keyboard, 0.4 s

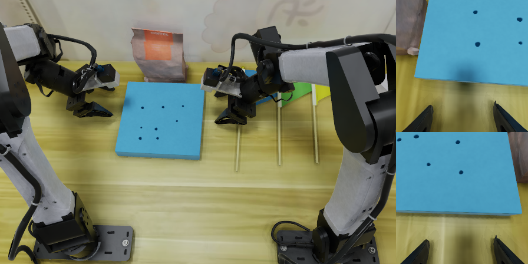R 43 696 406, -67 74 3, 5 1 100, 71. L -233 688 423, 64 77 3, 1 3 -100, 68. Camera 720, -1 90 44, 100 2 0

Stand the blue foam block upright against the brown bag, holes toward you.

R> f1 x1 L> a1
